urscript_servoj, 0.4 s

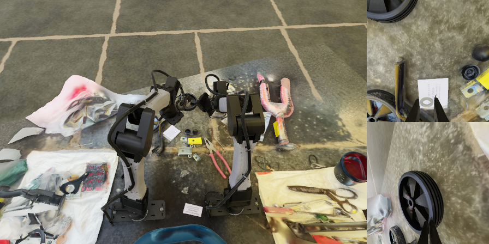R joints 1 120 67 2 -30 45, 485 -85 35, 54 52 -67, -31 -61 -73, 0. L joints -19 111 79 -48 5 29, 374 33 66, 16 -15 -98, -75 -66 -2, 15. Camera -175 20 897, 54 -3 -84, -6 -100 0
servoj([0.0227, 2.0909, 1.1668, 0.0313, -0.5244, 0.7866]) # right
rq_move(255) # right
servoj([-0.3374, 1.9302, 1.3834, -0.8311, 0.0932, 0.5084]) # left
rq_move(212) # left

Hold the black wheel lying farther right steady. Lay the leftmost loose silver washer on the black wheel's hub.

servoj([0.0253, 2.0947, 1.1723, 0.0163, -0.5157, 0.7880]) # right
servoj([-0.3434, 2.0994, 1.6670, -0.8228, 0.1216, 0.2087]) # left
rq_move(225) # left
